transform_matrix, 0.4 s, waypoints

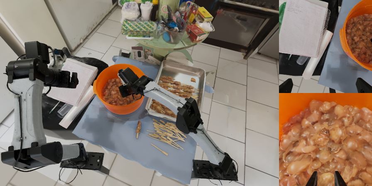R 384 162 89, 36 45 -82, 58 -80 -18, 27. L 276 390 307, 48 3 -88, 1 -100 -3, 95. Camera -105 41 853, 53 3 -85, 7 -100 1
right matrix: 0.732 0.577 0.361 0.384 0.409 -0.797 0.445 0.162 0.545 -0.179 -0.819 0.089; gripper: 0.027
left matrix: 0.876 0.011 0.482 0.276 -0.003 -1.000 0.029 0.390 0.483 -0.026 -0.875 0.307; gripper: 0.095

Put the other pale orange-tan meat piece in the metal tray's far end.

right matrix: 0.694 0.521 0.497 0.418 0.285 -0.833 0.475 0.138 0.661 -0.188 -0.726 0.168; gripper: 0.022
left matrix: 0.876 0.011 0.482 0.276 -0.003 -1.000 0.028 0.390 0.483 -0.026 -0.875 0.307
